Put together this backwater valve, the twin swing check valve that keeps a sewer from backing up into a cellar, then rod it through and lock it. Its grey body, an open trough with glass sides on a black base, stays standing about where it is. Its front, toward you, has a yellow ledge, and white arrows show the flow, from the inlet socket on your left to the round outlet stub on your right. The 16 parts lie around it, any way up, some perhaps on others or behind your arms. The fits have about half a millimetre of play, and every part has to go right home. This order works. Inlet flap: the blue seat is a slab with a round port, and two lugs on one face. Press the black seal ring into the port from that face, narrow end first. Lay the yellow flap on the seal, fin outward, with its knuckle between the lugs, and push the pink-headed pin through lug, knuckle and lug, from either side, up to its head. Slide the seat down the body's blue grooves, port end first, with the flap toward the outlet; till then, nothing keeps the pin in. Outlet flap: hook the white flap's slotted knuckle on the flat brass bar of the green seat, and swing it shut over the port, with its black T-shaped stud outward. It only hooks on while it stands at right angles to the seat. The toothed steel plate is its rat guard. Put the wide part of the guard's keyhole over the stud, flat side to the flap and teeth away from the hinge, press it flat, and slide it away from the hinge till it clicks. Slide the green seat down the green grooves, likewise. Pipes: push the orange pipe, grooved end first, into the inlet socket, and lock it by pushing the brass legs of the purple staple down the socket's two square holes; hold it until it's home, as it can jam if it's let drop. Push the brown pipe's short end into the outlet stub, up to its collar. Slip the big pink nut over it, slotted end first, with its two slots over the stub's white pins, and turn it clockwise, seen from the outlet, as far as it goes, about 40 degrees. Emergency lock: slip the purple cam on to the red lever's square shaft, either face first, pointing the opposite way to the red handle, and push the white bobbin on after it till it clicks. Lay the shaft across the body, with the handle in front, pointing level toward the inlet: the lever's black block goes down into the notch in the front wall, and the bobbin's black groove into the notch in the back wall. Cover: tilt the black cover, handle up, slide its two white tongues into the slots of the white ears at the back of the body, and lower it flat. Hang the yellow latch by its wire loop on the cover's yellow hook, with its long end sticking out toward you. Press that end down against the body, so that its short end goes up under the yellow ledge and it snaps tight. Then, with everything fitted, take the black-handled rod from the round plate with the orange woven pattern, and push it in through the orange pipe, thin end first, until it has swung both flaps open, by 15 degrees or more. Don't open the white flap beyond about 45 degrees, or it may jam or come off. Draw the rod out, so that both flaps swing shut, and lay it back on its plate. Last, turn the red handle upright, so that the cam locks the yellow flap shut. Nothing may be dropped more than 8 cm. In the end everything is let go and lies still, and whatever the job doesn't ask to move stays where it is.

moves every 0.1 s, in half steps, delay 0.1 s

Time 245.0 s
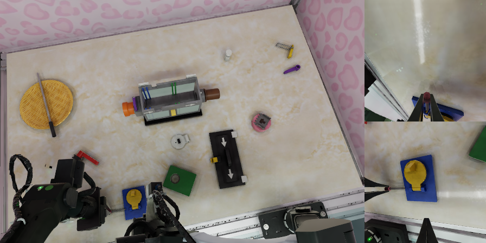C574 R477678230465591520594535505000 L447690235528594479486525596008

hold
R495510503
R493522507
R488530508
R488534510
R488536512
R488536512
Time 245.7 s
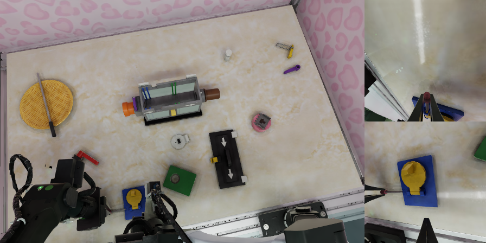C574 R475682231465591521594534505000 L447690235528594479486525596008

R492540513
R494542511
R499532508
R503528505
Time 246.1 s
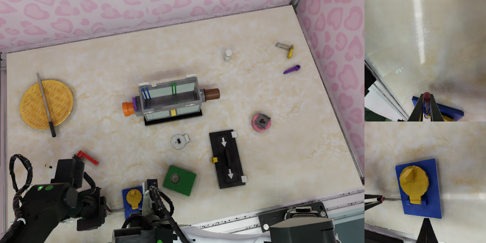C574 R473687233465591521593535505000 L447690235528594479486525596008

R506522503
R507522503
R508526501
R510526502
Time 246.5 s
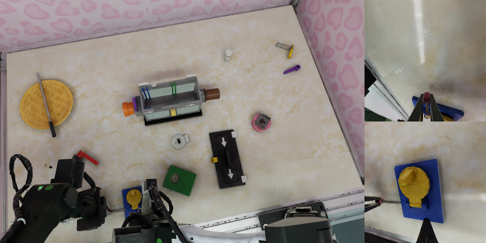C574 R472688233464591521593536505000 L447690235528594479486525596008

R510526502
R516524503
R518524501499500494500
R522526500499500492500
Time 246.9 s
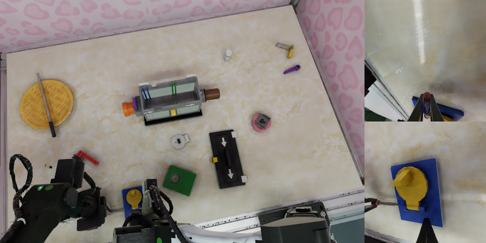C574 R472690233464591521593536505000 L447690235528594479486525596008

R522526500499500492500
R522524500499500492500
R522522500499500492500
R520520502499500492500
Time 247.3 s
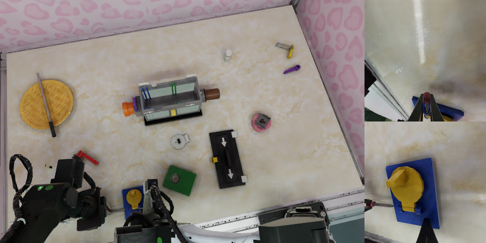C574 R473691233465591521594535505000 L447690235528594479486525596008

R520520502499500494500
R520518502499500494500
R520518500499500494500
R520518500499500494500
R520518502499500494500
R520518502499500492500
